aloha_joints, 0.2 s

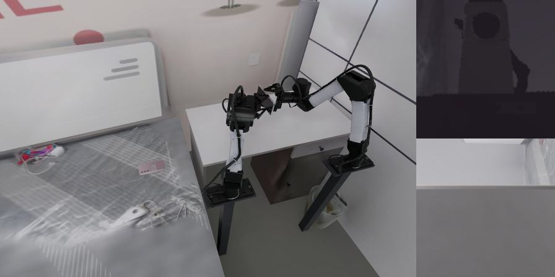R joints 23 112 54 57 -52 89, 389 0 371, 26 97 -1, 0 -1 -100, 92. L joints -23 102 42 59 52 -90, 342 18 373, 27 -96 -1, 2 -1 100, 75. Camera -480 538 1061, 68 -18 -71, -26 -97 0
[-0.409, 1.788, 0.729, 1.033, 0.899, -1.575, 0.82, 0.402, 1.959, 0.946, 0.989, -0.900, 1.555, 1.00]

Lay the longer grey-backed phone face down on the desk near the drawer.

[-0.406, 1.789, 0.729, 1.032, 0.899, -1.573, 0.37, 0.403, 1.960, 0.942, 0.993, -0.900, 1.555, 0.57]
